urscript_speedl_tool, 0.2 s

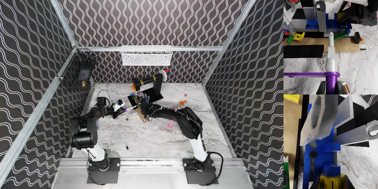R 60 829 537, 9 69 72, 80 -48 36, 30. L -145 794 480, 76 53 37, 43 2 -90, 16. Camera 900, 0 78 63, 100 0 0

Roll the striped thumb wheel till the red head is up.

speedl(in_tool([0.000, 0.000, 0.000, 0.00, 0.00, 0.00]), a=5) # right
rq_move(189) # right
speedl(in_tool([0.000, 0.000, 0.000, 0.00, 0.00, 0.00]), a=5) # left
rq_move(255) # left
